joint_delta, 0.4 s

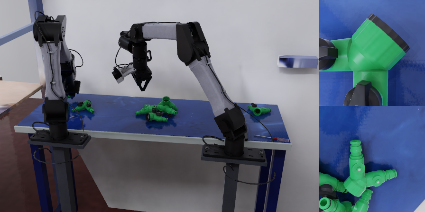R joints 56 129 124 -74 10 -67, 293 73 135, 23 5 -97, 83 52 22, 42. L joints 16 97 44 0 -4 6, 368 433 34, 54 24 -81, 23 -96 -14, 21. Camera -1010 -241 610, 91 16 -39, 18 -98 0

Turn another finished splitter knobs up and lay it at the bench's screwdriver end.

R498498499481496499501 L505514490505473508479
